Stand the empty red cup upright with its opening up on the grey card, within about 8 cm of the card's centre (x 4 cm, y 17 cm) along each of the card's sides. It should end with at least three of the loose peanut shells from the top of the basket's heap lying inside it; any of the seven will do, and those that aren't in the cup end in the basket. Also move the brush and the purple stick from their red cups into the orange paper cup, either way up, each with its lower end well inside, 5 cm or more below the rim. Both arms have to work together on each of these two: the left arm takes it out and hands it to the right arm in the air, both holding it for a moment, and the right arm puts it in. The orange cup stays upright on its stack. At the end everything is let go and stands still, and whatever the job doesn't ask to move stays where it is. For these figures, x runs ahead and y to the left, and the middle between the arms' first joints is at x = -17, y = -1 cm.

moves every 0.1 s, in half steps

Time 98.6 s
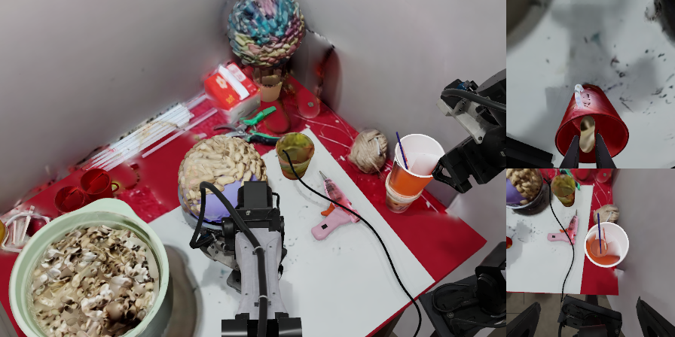C558 R576711386470587539578500562091 L498768355502600505548495587013

L496514509494500504500
L496512509497500503500
L496512509497500503500
L496512509497500503500
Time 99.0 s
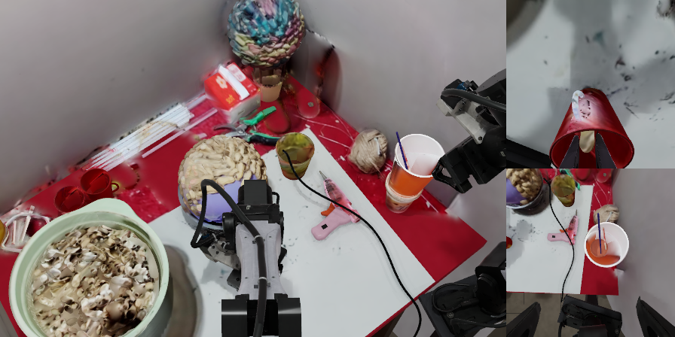C558 R576711386470587539578500562091 L498771355502600500549499587013

L497508507
L496502509
L496498509
L496498509
L496498509
L498498510
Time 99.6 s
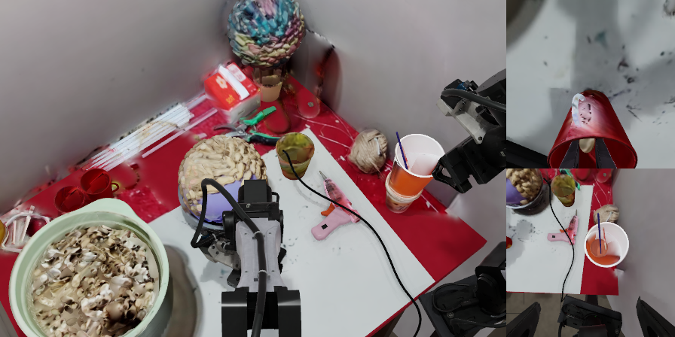C558 R576711386470587539578500562091 L498772355502600498549501587013

L499498508
L500498506
L500496506
L499496504
L499496504
L499496504
L499496504
L500496504
L500496504
L500496504
L500496504
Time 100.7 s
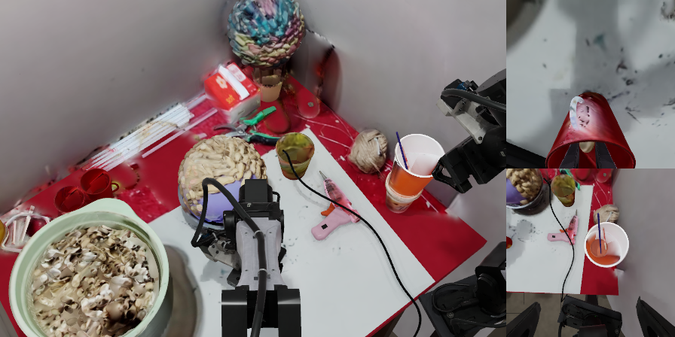C558 R576711386470587539578500562091 L498772355501600499549501587013

L500496504502500501514
L501498503500500500506
hold
hold
